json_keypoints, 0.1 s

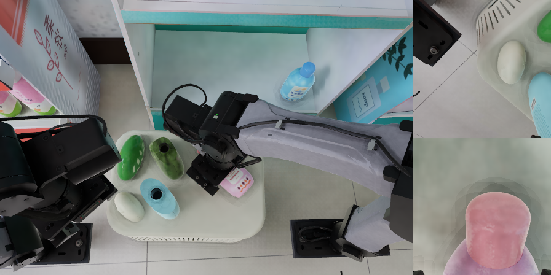R 148 -57 59, -3 -5 -100, 73 -68 1, 85. L 53 173 172, -13 -9 -99, 71 -71 -2, 66. Camera 5 9 703, 31 -6 -95, -2 -100 5
{"right": {"points": [151.9, -50.9, 178.8, 109.9, -21.3, 58.3, 186.6, -93.3, 59.8]}, "left": {"points": [67.6, 184.1, 290.7, 82.8, 142.6, 171.2, 22.3, 203.1, 173.1]}}

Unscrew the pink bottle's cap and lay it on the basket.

{"right": {"points": [150.5, -57.8, 176.9, 101.9, -33.6, 57.6, 178.3, -106.4, 58.3]}, "left": {"points": [67.5, 184.1, 290.6, 82.8, 142.5, 171.1, 22.0, 203.4, 173.1]}}
